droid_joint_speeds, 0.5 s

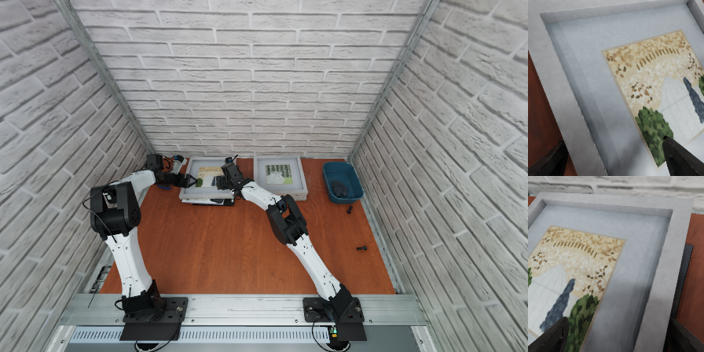R joints 40 151 126 -13 6 19, 543 124 52, 67 42 -61, 38 -90 -21, 87. L joints 12 130 94 -24 33 21, 539 318 50, 52 -44 -73, -39 -88 26, 83. Camera -45 -57 802, 63 -1 -78, 0 -100 1

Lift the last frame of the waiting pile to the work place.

[0.02, -0.18, -0.13, 0.00, -0.03, 0.01, 0.09, 0.02, -0.20, -0.09, -0.06, 0.08, 0.06, 0.13]
